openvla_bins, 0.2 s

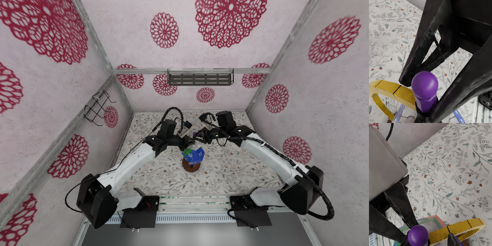R 64 75 629, -84 20 50, 41 -37 83, 36. L 48 105 634, 85 14 51, 42 41 -81, 9. Camera 799, 0 -64 -77

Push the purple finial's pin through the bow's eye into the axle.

143 128 121 126 128 127 98 128 128 128 128 128 128 0
